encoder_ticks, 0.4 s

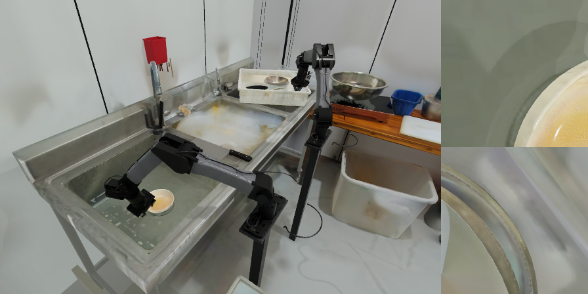R joints -55 121 101 -53 2 44, 271 -699 143, 13 -23 -96, -98 14 -16, 6. L joints 24 161 116 -42 25 21, 481 447 -86, 20 -36 -91, -1 -93 37, 40. Camera -193 848 707, 48 -68 -55, -82 -58 0
1426,3429,3192,1444,2072,2543,6,2316,3879,3373,1568,2329,2285,40

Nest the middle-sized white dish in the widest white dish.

1424,3425,3195,1443,2065,2540,0,2316,3879,3373,1568,2329,2285,40
